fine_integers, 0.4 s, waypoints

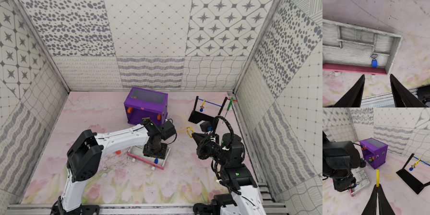R 253 -204 236, 78 53 -34, 56 -83 0, 4. L 237 -41 74, 4 -8 -100, -22 -97 7, 55. Camera -117 -56 884, 63 -1 -78, -1 -100 1
25343,-20398,23639,-22239,-6830,-15669,400,23703,-4131,7387,30489,-3331,694,5453

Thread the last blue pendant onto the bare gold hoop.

25344,-20399,23622,-22241,-6830,-15669,0,22929,-3400,5442,31080,-3250,128,5584
